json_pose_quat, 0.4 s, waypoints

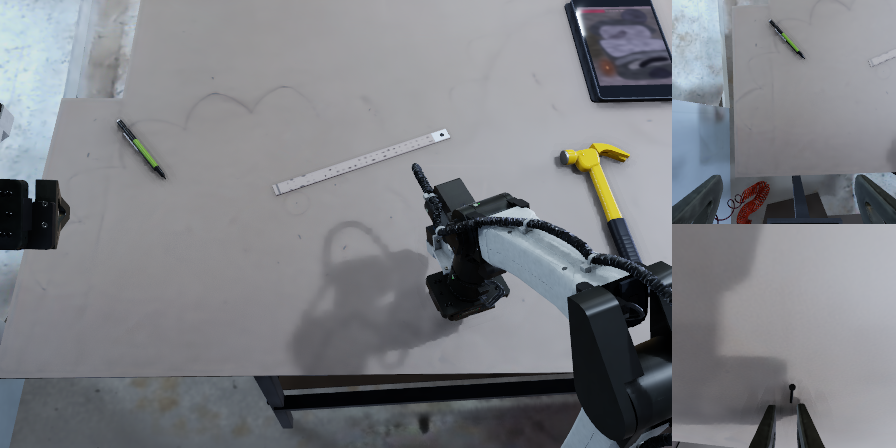R 264 -197 19, -14 -5 -99, 33 -94 1, 15. L 280 340 312, 47 0 -88, -3 -100 -1, 94. Camera -4 4 874, 44 -1 -90, 0 -100 2
{"right": {"position": [0.264, -0.197, 0.019], "rotation": [0.015, 0.983, 0.169, -0.072], "gripper": 0.015}, "left": {"position": [0.280, 0.340, 0.312], "rotation": [0.002, -0.969, 0.015, -0.245], "gripper": 0.094}}

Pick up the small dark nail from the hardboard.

{"right": {"position": [0.290, -0.192, 0.027], "rotation": [0.009, 0.986, 0.159, -0.040], "gripper": 0.014}}
